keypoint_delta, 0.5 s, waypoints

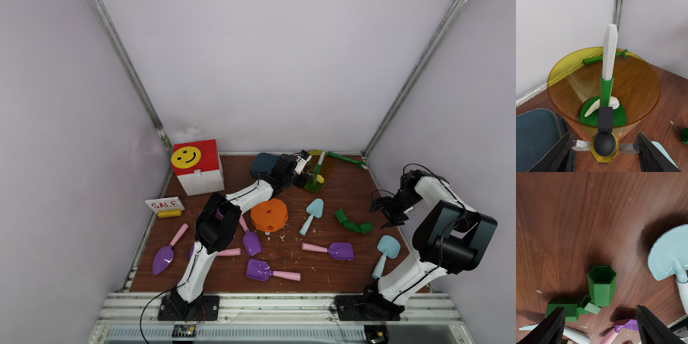R 495 718 341, -20 98 -5, 25 0 -97, 65. L 204 637 531, 72 41 56, 63 -5 -77, 64. Camera 800, -1 77 64, 100 1 0

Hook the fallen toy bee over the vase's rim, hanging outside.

R500500500 L499519501477502529529498466
